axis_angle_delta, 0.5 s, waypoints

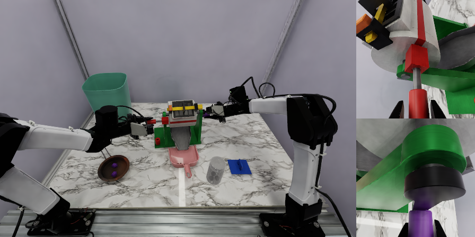R 459 -146 135, 27 84 -48, 78 10 61, 22. L 342 124 185, 58 -78 -21, -42 -7 -90, 27. Camera -176 7 636, 77 -1 -64, 0 -100 1

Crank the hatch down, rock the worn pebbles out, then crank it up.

right position: -1.1 -0.6 -2.7; rotation: -0.47 0.85 -0.25 5.5; gripper: 1.8
left position: 0.0 0.0 0.0; gripper: 1.7
